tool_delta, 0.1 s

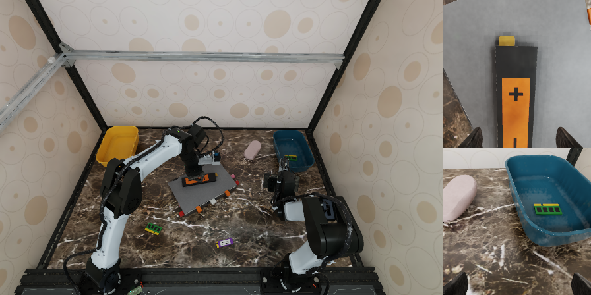R 271 792 517, 19 44 88, 98 -9 -17, 93. L -80 779 511, 24 97 4, 23 -1 -97, 63. Camera 875, 2 76 65, 100 -2 0

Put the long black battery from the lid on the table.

R500500500 L497497522502503502499
